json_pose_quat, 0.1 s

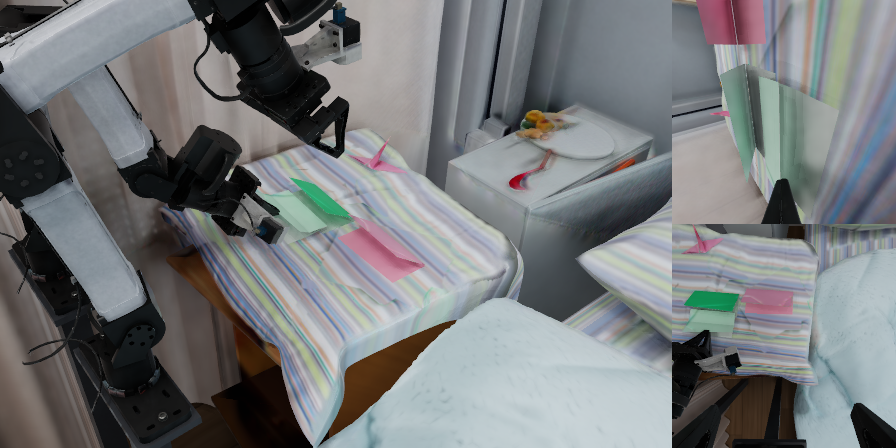R 270 -183 310, 46 1 -89, 1 -100 -1, 95. L 345 35 35, 82 -4 -57, -57 5 -82, 0. Camera -158 -761 716, 50 62 -61, 78 -63 0
{"right": {"position": [0.270, -0.183, 0.310], "rotation": [0.006, -0.971, -0.003, -0.239], "gripper": 0.095}, "left": {"position": [0.345, 0.035, 0.035], "rotation": [0.324, -0.606, 0.647, -0.331], "gripper": 0.000}}

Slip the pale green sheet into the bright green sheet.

{"left": {"position": [0.351, 0.033, 0.039], "rotation": [0.326, -0.607, 0.639, -0.342]}}
